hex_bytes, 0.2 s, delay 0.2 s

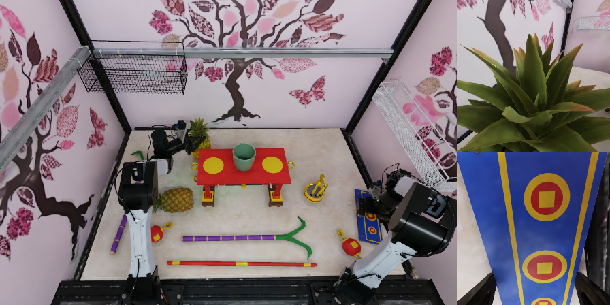R 555 863 381, 2 100 2, 96 -1 -27, 83. L -119 732 696, 84 0 54, 54 -4 -84, 39. Camera 880, 0 77 63, 100 0 0

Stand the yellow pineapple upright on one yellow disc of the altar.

7D37B47A58017E17FF8C8800800800800800800FFF
